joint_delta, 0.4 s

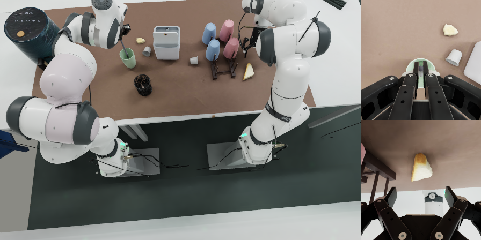R joints 22 23 -31 -109 14 83 -2, 411 -421 78, -69 16 -71, -23 -97 0, 87. L joints 11 -22 -31 -138 -1 137 -32, 502 281 219, 33 10 -94, 29 -96 0, 9. Camera -221 28 1098, 29 -2 -96, -8 -100 -1

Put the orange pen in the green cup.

R500500500500500500500501 L524549470458540590454491
